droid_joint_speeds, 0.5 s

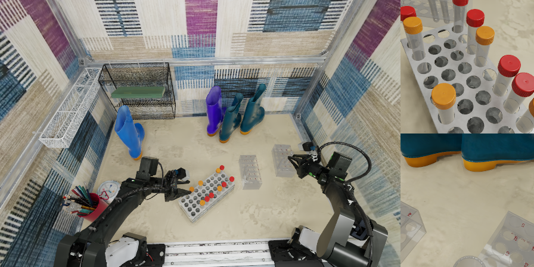R joints -32 69 35 -6 -52 -35, 326 -348 164, 81 42 -41, 47 -88 2, 14. L joints -15 64 37 -27 53 48, 211 111 153, 13 -86 -50, -99 -16 2, 41. Camera -107 58 887, 63 -1 -78, -3 -100 -1

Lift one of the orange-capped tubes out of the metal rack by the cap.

[0.00, 0.05, -0.06, 0.10, 0.00, -0.01, 0.89, -0.09, 0.07, -0.06, 0.18, -0.05, -0.08, 0.55]
